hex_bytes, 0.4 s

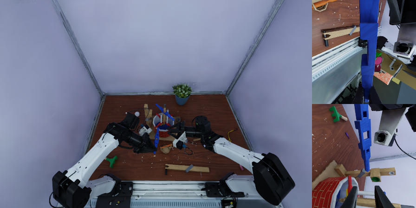R 58 675 358, -95 24 20, -16 -92 36, 29. L -26 654 242, 81 54 -23, 58 -81 12, 10. Camera 895, -2 77 64, 100 3 0

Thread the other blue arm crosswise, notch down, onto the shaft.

7E47EC8867F986778CAFE8047F98047FF80580EFFF
